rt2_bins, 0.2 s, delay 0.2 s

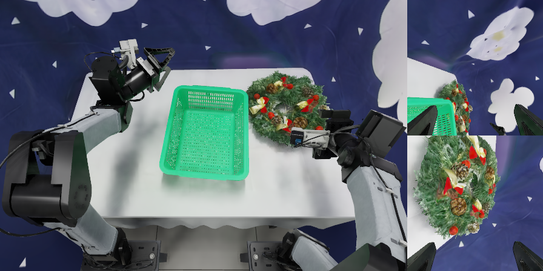R 331 -330 178, 81 4 -59, 59 2 81, 92. L 488 104 273, 70 -71 0, -25 -25 93, 92. Camera -7 2 727, 49 0 -87, 1 -100 0

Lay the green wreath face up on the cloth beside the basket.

1 128 128 128 128 128 128 0 128 128 128 128 128 128 0
